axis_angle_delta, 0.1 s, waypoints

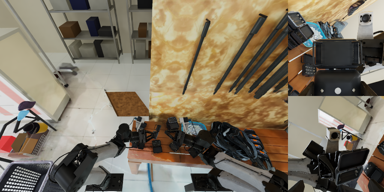R 210 -56 223, 39 92 -2, 45 -20 -87, 87. L 216 24 181, 15 -98 -10, -52 -17 84, 61. Camera -79 67 854, 67 1 -74, 0 -100 -2

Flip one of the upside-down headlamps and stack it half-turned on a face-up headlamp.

right position: -0.4 0.5 1.5; rotation: 0.65 -0.24 0.72 7.5; gripper: 8.7
left position: -0.1 0.0 3.7; rotation: -0.94 -0.14 0.31 8.1; gripper: 5.1
